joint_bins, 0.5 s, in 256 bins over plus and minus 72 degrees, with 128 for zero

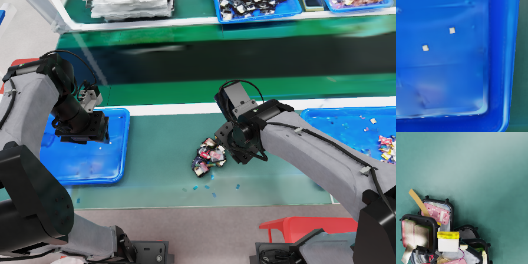R joints 30 86 58 -45 1 75, 270 -54 87, 24 14 -96, -67 -69 -27, 35. L joints 17 94 77 -73 1 17, 276 303 124, -1 -1 -100, -1 -100 1, 58. Camera -3 0 702, 46 5 -89, 2 -100 -5

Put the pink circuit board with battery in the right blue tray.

129 137 124 142 129 129 93 128 128 128 128 128 128 158
